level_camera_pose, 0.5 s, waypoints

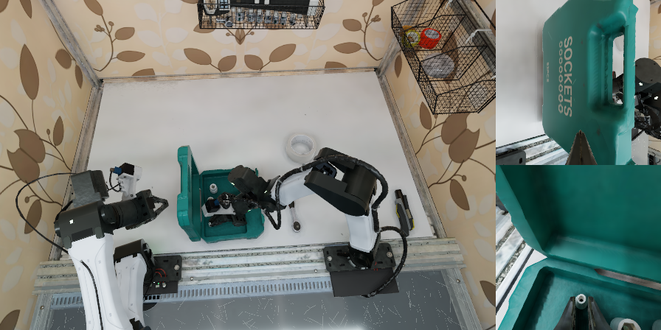R -101 892 298, -78 55 -31, -37 0 93, 11. L -209 717 287, 55 68 48, 75 -66 8, 0. Camera 917, 0 87 49, 100 0 0
R475723324422555469463500593011 L448679322555568548575434508000

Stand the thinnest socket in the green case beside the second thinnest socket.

R476723324423555468463501593019 L448679321555568548575434508000
